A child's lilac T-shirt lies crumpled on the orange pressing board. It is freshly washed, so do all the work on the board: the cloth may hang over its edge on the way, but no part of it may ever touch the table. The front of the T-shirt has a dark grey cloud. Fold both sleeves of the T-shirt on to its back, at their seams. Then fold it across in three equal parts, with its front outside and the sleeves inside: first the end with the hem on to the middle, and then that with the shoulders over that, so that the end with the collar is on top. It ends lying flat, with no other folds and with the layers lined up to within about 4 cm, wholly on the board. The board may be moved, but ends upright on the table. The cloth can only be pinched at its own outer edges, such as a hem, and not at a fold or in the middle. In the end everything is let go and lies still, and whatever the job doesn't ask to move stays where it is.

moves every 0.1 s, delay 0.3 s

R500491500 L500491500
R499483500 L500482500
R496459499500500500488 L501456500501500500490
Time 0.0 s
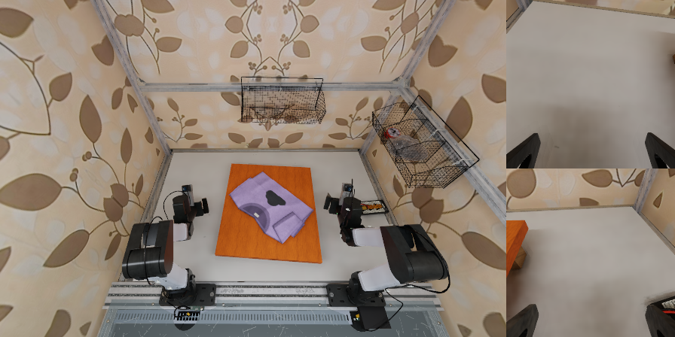C551 R597709378517542589598495483094 L429716374494553584599493512094

R494437500502500500488 L501432502502500500490
R486430496501498500480 L503418501502500500484
R480440488496497500486 L505421495498500500489
R466476476488487498486 L509457487492510501487
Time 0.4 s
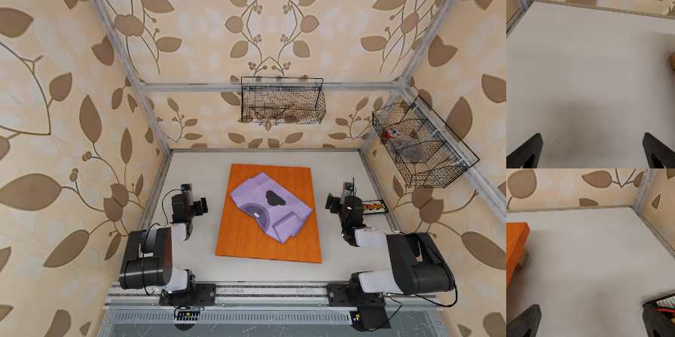C551 R596699378516540590599496484083 L429706374493552585599493512085

R455500468483479497492 L513487483488521502493
R443514461482474496491 L517508481488532503492
R433512459483471497494 L519508482490540504495
R429505458487472497492 L527499486495545503493
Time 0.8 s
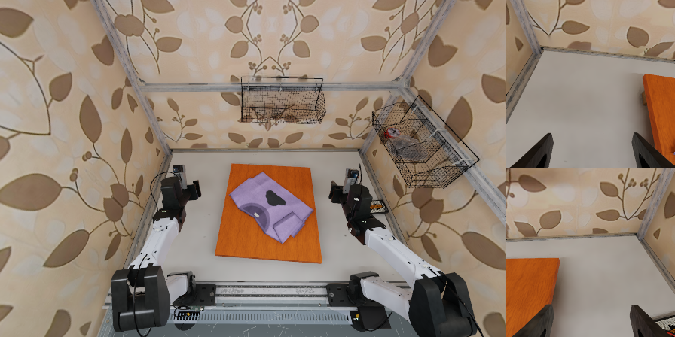C551 R588682375509538592600497492065 L430682376496547588600494507069

R430499459489474498495 L532494487498548503495
R433498459491477498493 L536493484499550503493
R435498460491479499495 L537494480499550502495
R437498462492481499493 L538494477499549501493
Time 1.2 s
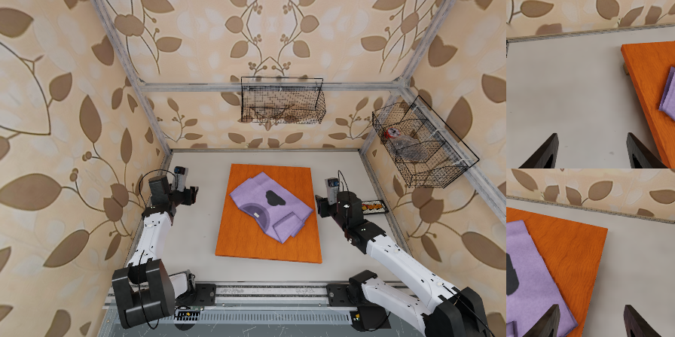C551 R566686362483552584597494524055 L433685372522557579597496476060

R438499464492482499495 L538495473498548501500
R438500465491480499492 L539495470498548500493
R437499465491478500494 L541495468498548500500
R444499469490474501490 L544496464497548499494
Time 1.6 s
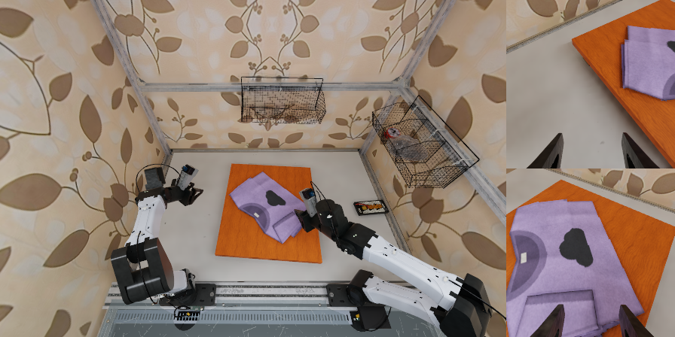C551 R542687348460560569585496552047 L441684371551561561577499436051

R449500471489469501492 L546495462496547499500
R467516480491475501494 L545494460495546498493
R479533486494480501500 L544493460494545498495
R490537492498488502500 L541493459494543499493
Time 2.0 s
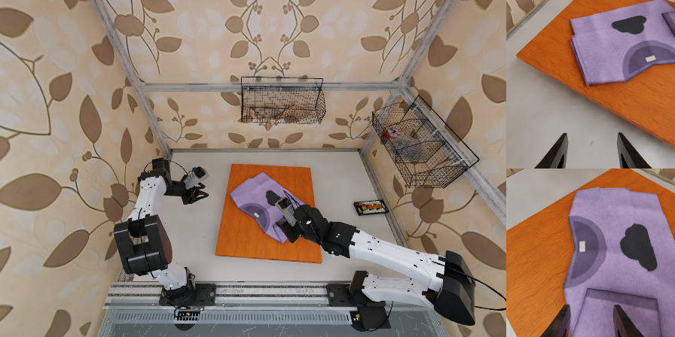C551 R523690337447568551570501572035 L451684367569565531541501409043

R495533496500493502500 L539494459494541501500
R493513500502496504500 L528494464497531501500
R491497504503497505500 L519494470499523501500
R493493504503498504500 L507494478498513500500
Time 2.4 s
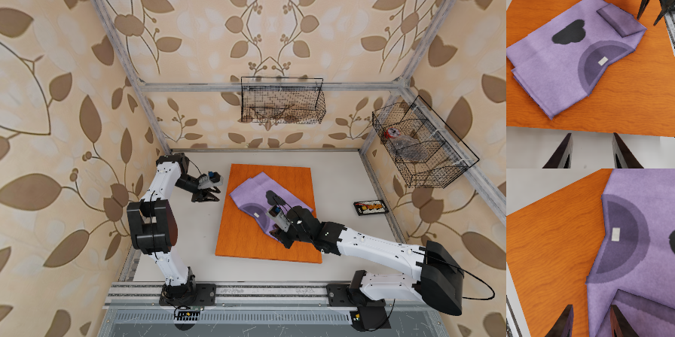C551 R518702332441573534556507583032 L466684361575567497496500400035

R496495503502499502500 L502494486497506500500
R498497502 L500493490496503499500
R498498502 L500493491495502499500
R499498502 L501493491495501499500
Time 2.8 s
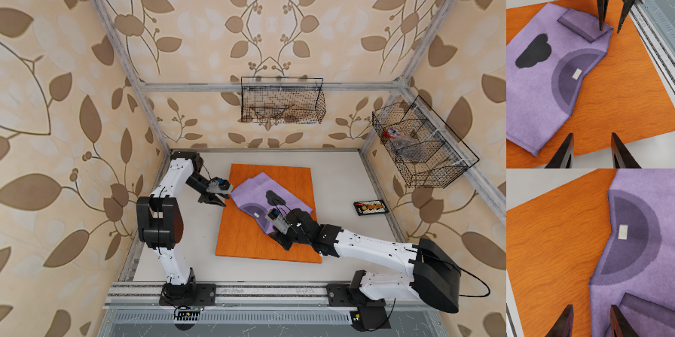C551 R517703332438571534554507584032 L473684355570569482473503404033

R499499501 L501494491494501499500
L501496491494500499500
L501497494496500499500
L501498494496500499500
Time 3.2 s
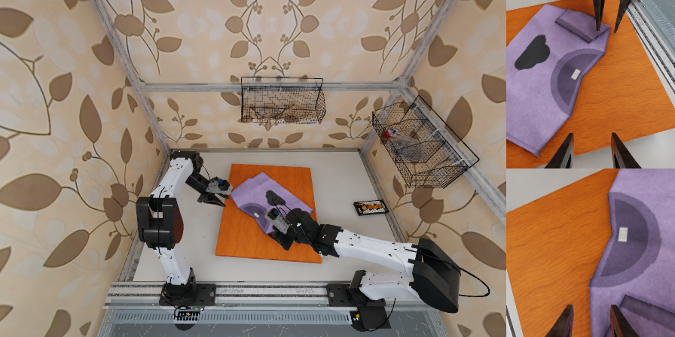C551 R517703332438571534554507584032 L473684354570569481471503404033

L501498495496500499500
L501498496497499499500
L501498495497499499500
L501497495497499499500
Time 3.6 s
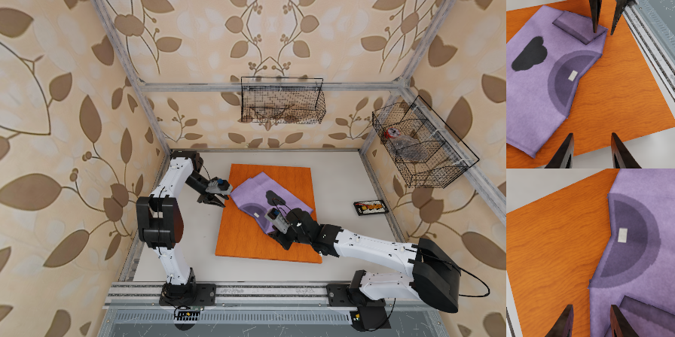C551 R516703333438570534554507584032 L473683353570568480471502404033

L501497495497499499500
L501497495
L501498495
L500498495
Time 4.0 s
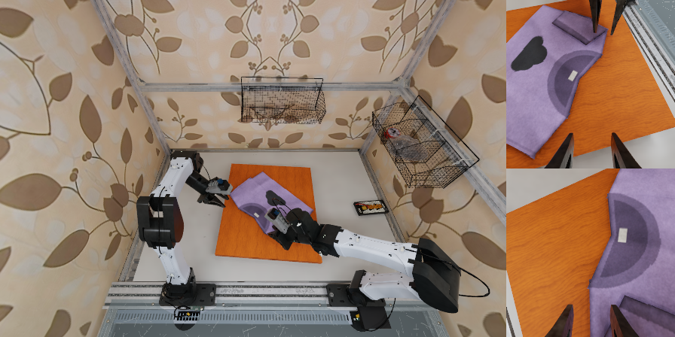C551 R516703333438570534554507584032 L473683354570568479471501404033

L500498495
L500498495
L500499495
L500499495
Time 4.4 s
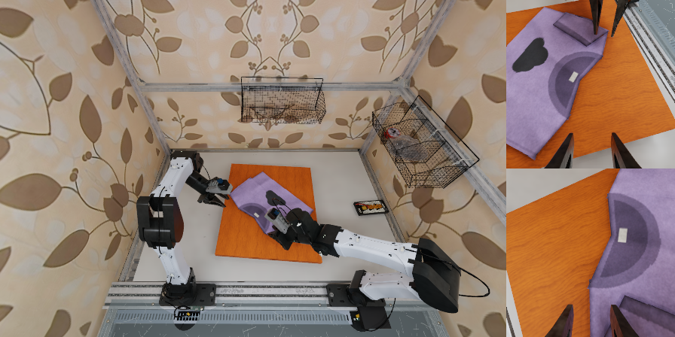C551 R516703333438570534554507584032 L473683353571567479471501404033

L499499495
L499499495
L500498495
L500498495
L500498495
R497505503500497501494 L499498495
R494511505500494501494 L500498496
R495517504500494501500 L500498496
R496519501501495501500 L500498496
R498517498501497501500 L499498496
R500518497 L500498496
R500512498501499500492 L500498496
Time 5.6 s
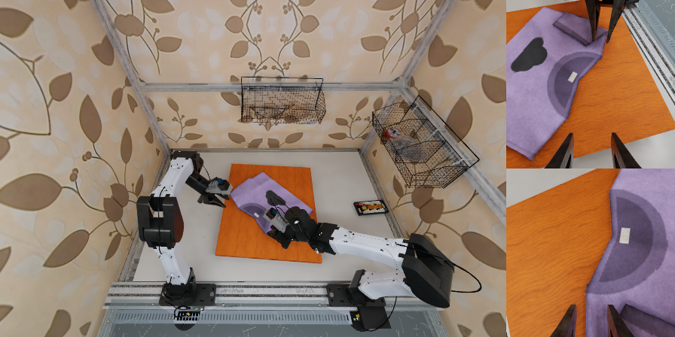C551 R515707334437571531551507586027 L473683353571567479471501404033

R501508497500499500492 L500498496
R502505497500499500495 L499498496
R503506497 L500498496
R503506496 L500498496
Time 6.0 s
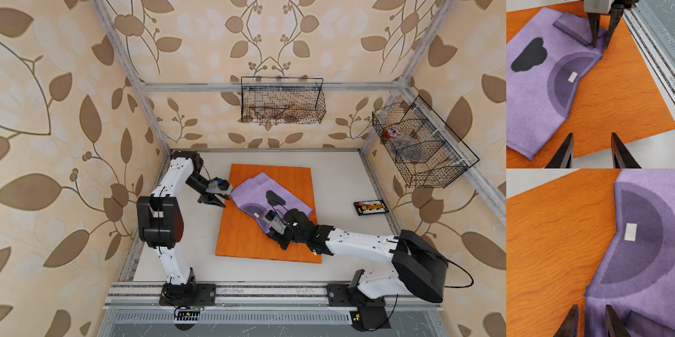C551 R514710334436570531550507586021 L473683353571567479471501404033

R503507496 L500498496
R503506496499499499495 L499499496
R502504498500499499495 L500499496
R501502499 L500499496
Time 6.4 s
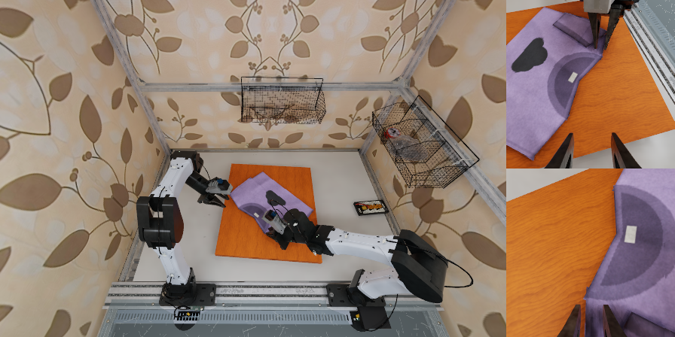C551 R514710334435569531549507587019 L473683353571567479471501404033

L500499496
L499499496
L500499496
R501501500500500500485 L500499496
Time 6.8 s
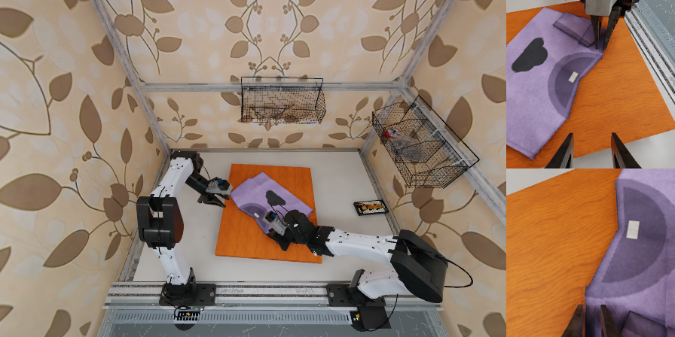C551 R515711334435570531549507587015 L473683353571567479471501404033

R500501499500500500485 L500499496
R500500500500500500489 L499499496
R500500500499500500489 L500499496
R501500500499501500489 L500499496
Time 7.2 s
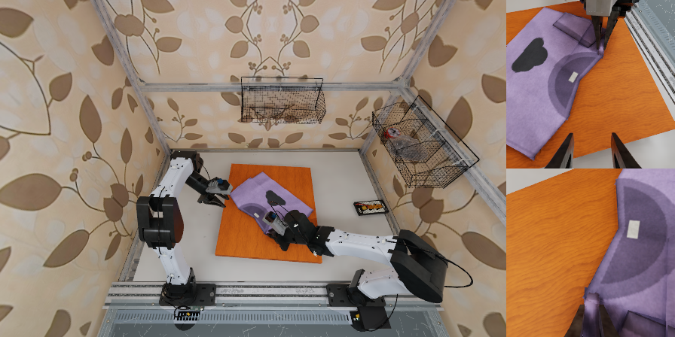C551 R515711334435570531548507587011 L473683353571567479471501404033

L500499496
L499499496
L500499496
L500499496
L500499496
L500499496
L500499496
L500499496
L499499496
L499499496
L500499496
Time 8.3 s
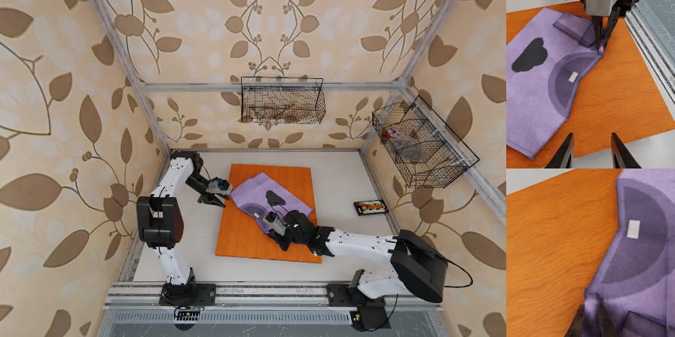C551 R515711333435570531549507587011 L473683353571567479471501404033

L500499496
L500499496
L500499497
L500499497
L500499497
L500499497
L500499497
L500499497
L500499497
L500499497
L499498497
L499499497
L500499497
L500499496
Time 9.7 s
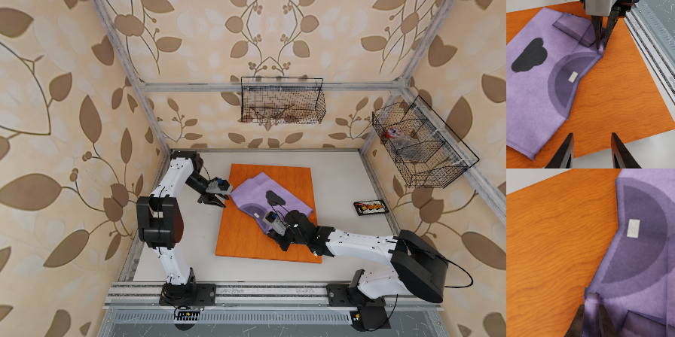C551 R515711333435570530549508587011 L473683353571567479471501404033

R501499499501498500490 L501499496497501500500
R504497497501497500490 L502500496497502500500
R510495492500493500490 L505503494495503501500
R516492488500489501490 L508506492493504501500
R522493484501484501490 L514512488493507501500
R526495481501480501490 L517518486492509501500
R527499479501477501490 L519524483493510501500
R528502478501475501490 L520528481494510501500
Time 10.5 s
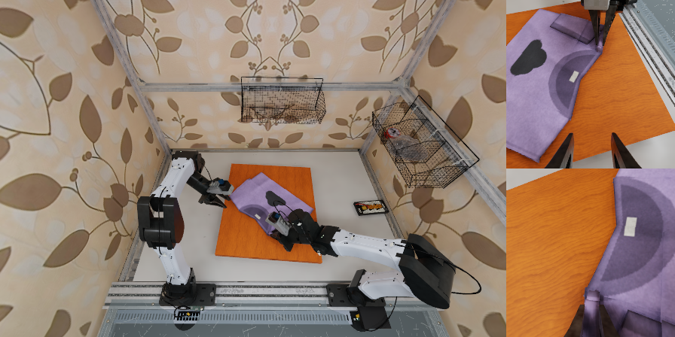C551 R519710332435571527545508589011 L475683352570567478469501405033

R526503478501475502490 L521531483496509501500
R525503478500475502490 L522532488500508500500
R521502479500476502490 L521532495504506500500
R518502481501478503490 L521532503508504499500
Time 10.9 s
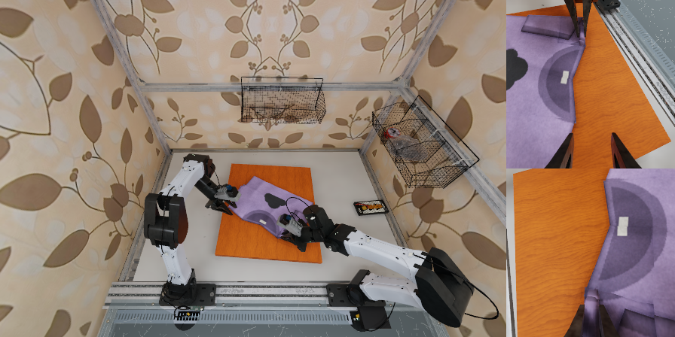C551 R529709329432571517531508595011 L481688345567565465459493409033

R510498485501481504490 L518528513512502497500
R504495489502485504490 L516524520514501496500
R499495492501489504490 L513519524515500495500
R497495496501493504490 L511517525515500495500
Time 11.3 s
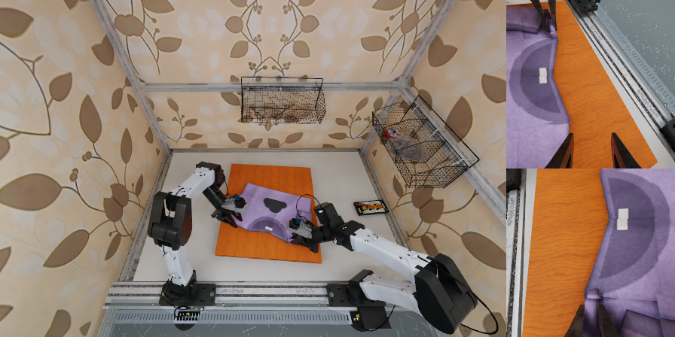C551 R538711326430572503514509599011 L487694335561563452452481414033

R496495499501495504490 L510516525514500495500
R496495500501496503490 L510515524514500495500
R496495501500497503490 L510515524514500495500
R496495501500497503490 L510515524514500495500
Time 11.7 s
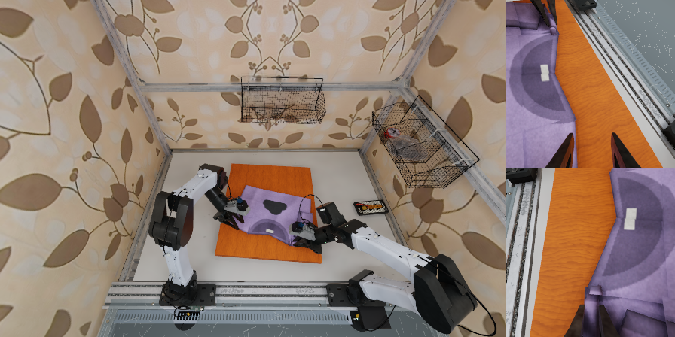C551 R539711324430571499507508599011 L488695335561563452451482414033

R496495501500498503490 L509514523513499495500
R497495501501499503490 L508513522512499496500
R498496501 L506511520511499497500
R498497502 L505509517509500497500
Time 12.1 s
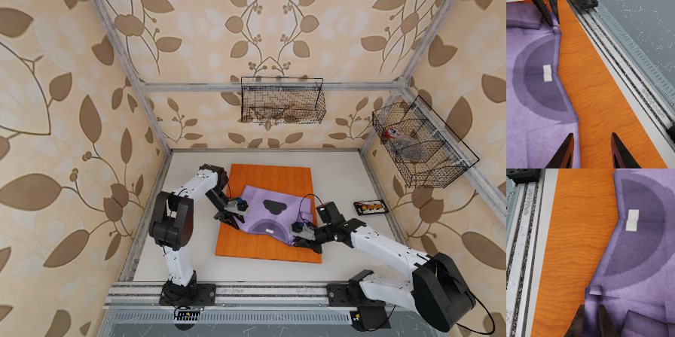C551 R538711323429570497505509600011 L488696336562564454451485414033

R499498502 L504507514507500498500
R499498502 L503505510506500498500
R499499502 L502503507504500499500
L501501504
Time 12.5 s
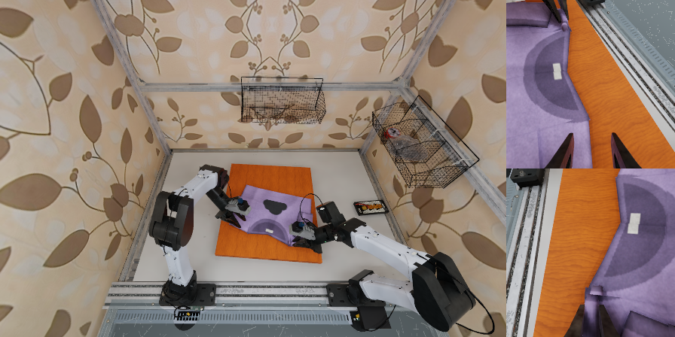C551 R538710323428569497504509600011 L489697338563565457452490413033

hold
hold
hold
hold
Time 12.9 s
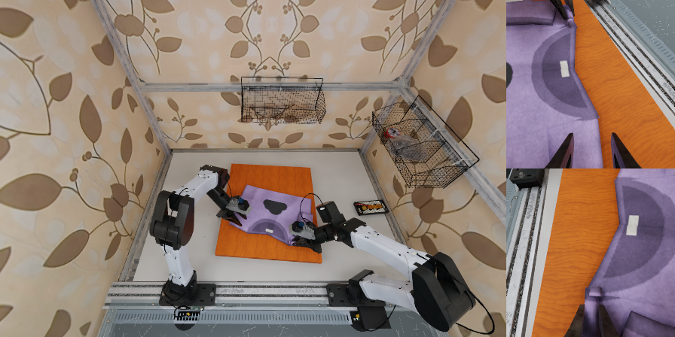C551 R538710324428569497504508600011 L490699341564566460451494413033

hold
L498504498500497500500
L496510497500495500500
L495512497501493500495
L495508500503493499495
L497506504505494498500
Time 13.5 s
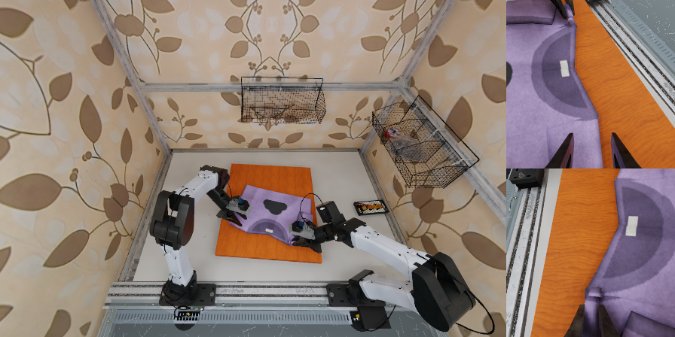C551 R538710324427569497504508600011 L490700340564566460452493412033

L498507506505495498500
L498510506505497498500
L499511505504498499500
L498509505504498499500
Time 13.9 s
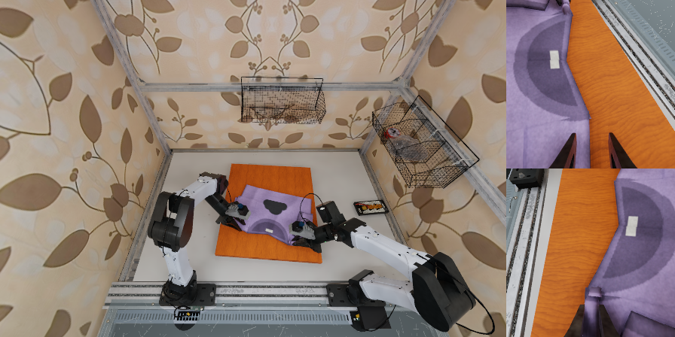C551 R538710324427569498504508600011 L489705337565565461456490411029

L498507505503498499500
L498504504503498499492
L498502504502499499492
L498501504
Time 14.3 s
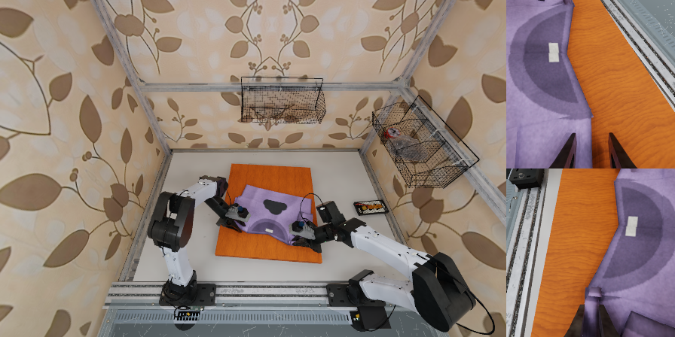C551 R538710324427569498504508600011 L489709338566566463457492410029

L497501503
L497501503
L497501503
L497501503501499500493
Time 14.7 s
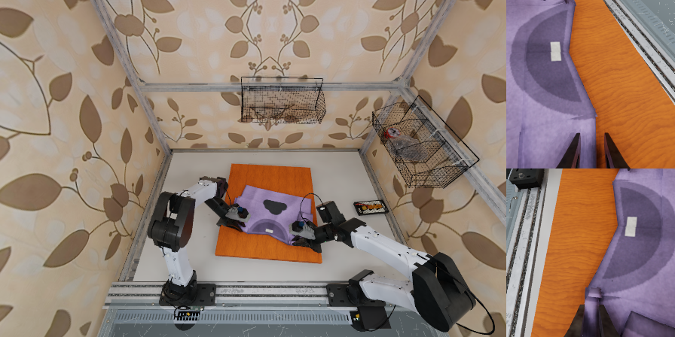C551 R538710324427569498504508600011 L489709338566566464457494410021

L498501502501499500493
hold
hold
hold
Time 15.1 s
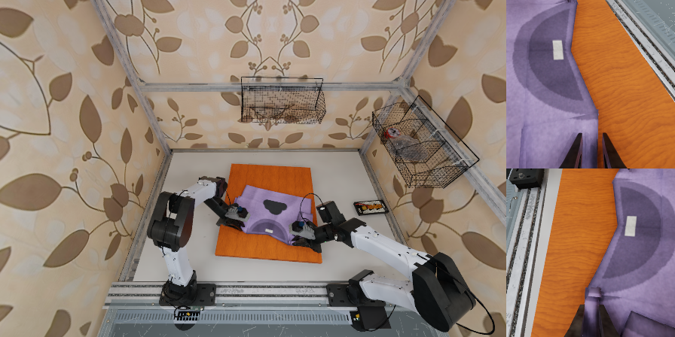C551 R538710324427569498504508600011 L488709339567566465459494409015

hold
L499500499500500501485
L499500500500500501485
L499500500501501501489
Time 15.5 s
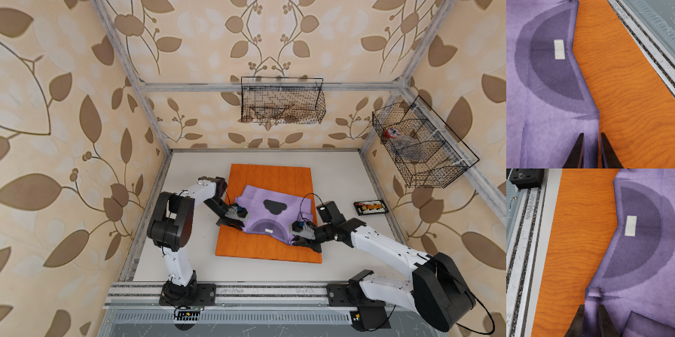C551 R538710324427569498504508600011 L488709339567566465459494409015

L499500500501501501489
L499500500501500501489
hold
hold
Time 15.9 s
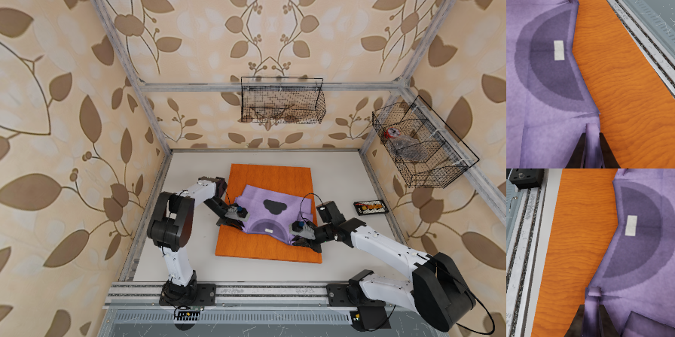C551 R538710324427569498504508600011 L489709339567565465459494409012

hold
hold
hold
hold
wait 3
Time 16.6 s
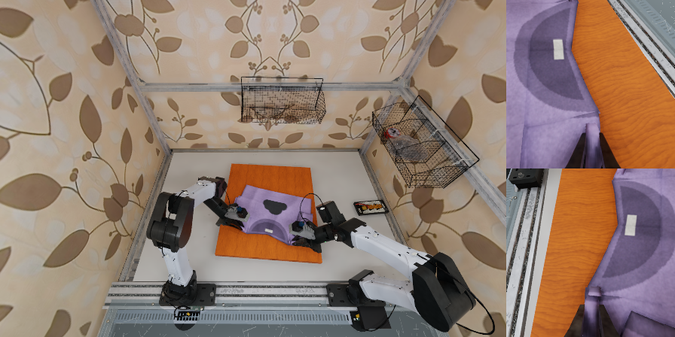C551 R538710324428569498504508600011 L488709339567566466459495409012

R500493501501499502490 L499492499500499497490
R500485502501498504490 L498483497499497495490
R501464506504496510490 L496461494499492488490
R500443510507494517490 L496440490499488482490
R499424511507493518490 L500423486498484480490
R499417507506493516490 L504416484497483481490
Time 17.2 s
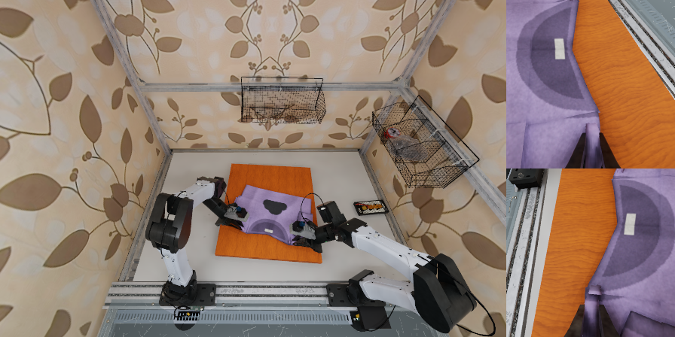C551 R538709324427569498505508600011 L487708339568566468460496408012

R502417501502494511490 L507415482494481485490
R506419497498496509490 L508416483492480488490
R509421494497497507490 L507414488493482489490
R511424492496497505490 L505413492494484490490
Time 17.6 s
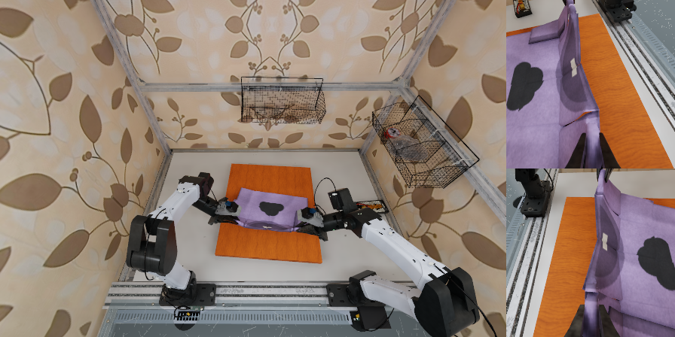C551 R539684331418557503502498600011 L485685335581557485476507403012

R512427491495496504490 L502415494494487491490
R514429491494496503490 L499418494494489492490
R512430489496497503490 L498419491497491493490
R511431488498498502490 L496422489500492494490
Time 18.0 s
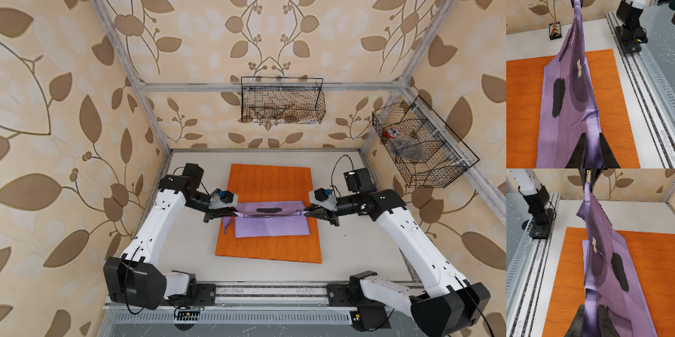C551 R542658334415552506503493600011 L486659333586552500493511401012

R509433482506500501490 L496427485507493496490
R507435480513502500490 L496431483513493498490
R506438475517504498490 L496435478518493499490
R506439473520506497490 L496436475522493500490
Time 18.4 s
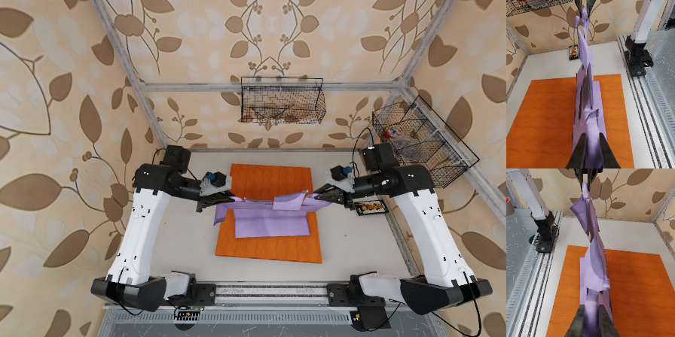C551 R544631333412547507500486599011 L485631330589545511501521402012

R505445473521508497490 L496441473525493501490
R505453476521510497490 L495445474526492501490
R504464482520509497490 L495457480525493502490
R505468485521509499490 L495463486525493501490
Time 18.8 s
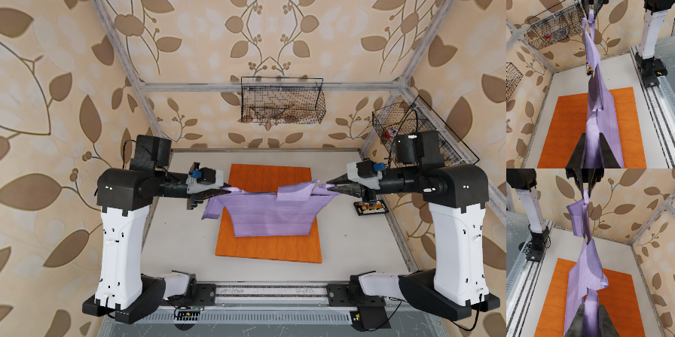C551 R545610324410540517501463593011 L486610322590538522505541409012

R504474490521509500490 L495471494523493501490
R504476492521509501490 L495474497523493501490
R504478497519509501490 L494476500521493500490
R504480503517510502490 L494477502519493500490
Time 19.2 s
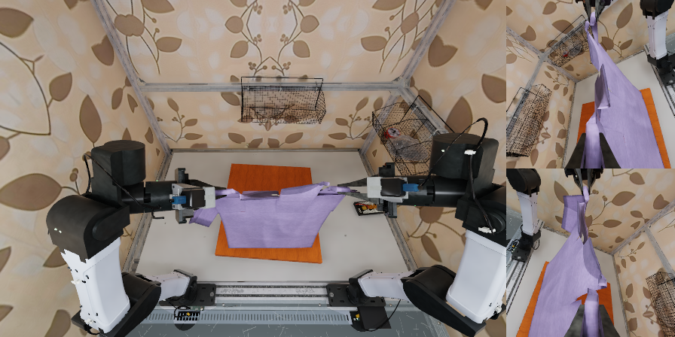C551 R544597312410535526501442582011 L485596310589532533505564423012

R503484509513511502490 L494480506516493499490
R504487512510511502490 L495482507513493498490
R506488513507511503490 L496485507510494498490
R507489512505509503490 L497487509508494498490
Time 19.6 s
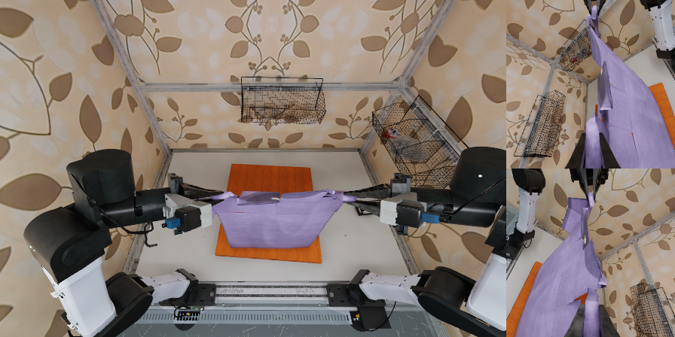C551 R544593306409531529500431573011 L485592306589529537504574433012

R507491510504508502490 L497489509506494498490
R507491507504506502490 L497489509505495497490
R507491507504506502490 L497489508505495498490
R506492506504506502490 L497490507505496498490
